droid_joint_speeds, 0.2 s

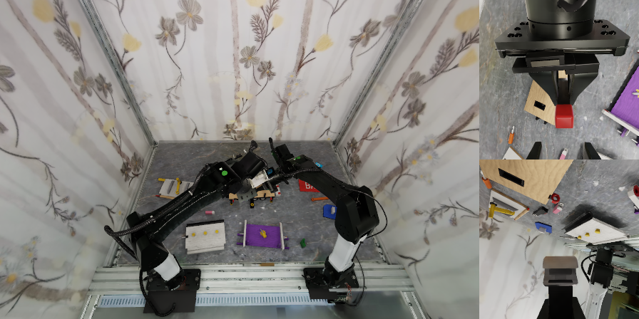R joints 27 104 85 -48 -51 95, 300 -7 179, -15 79 -59, -87 -39 -31, 15. L joints -52 92 98 -65 -9 21, 263 17 260, 44 -28 -86, -87 -37 -32, 32. Camera -127 63 893, 64 -2 -77, -1 -100 1

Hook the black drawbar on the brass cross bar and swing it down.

[-0.01, 0.00, -0.02, 0.04, -0.03, 0.02, 1.00, 0.00, -0.01, -0.01, 0.00, 0.00, 0.00, 0.66]
